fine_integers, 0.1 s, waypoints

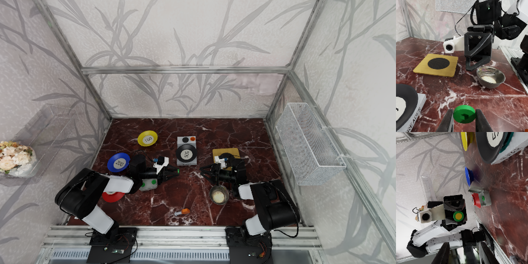R 262 -98 132, 26 95 -15, -23 -9 -97, 35. L 260 32 130, 11 -98 -16, -99 -13 11, 23. Camera -107 -85 905, 63 1 -78, 1 -100 -1
26229,-9808,13219,-16723,3950,-536,3508,26013,3151,13011,14684,-11699,11264,2267

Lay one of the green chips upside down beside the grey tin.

25979,-7405,15074,-16134,1648,-350,3635,25839,1204,15424,12216,-12049,11877,1844
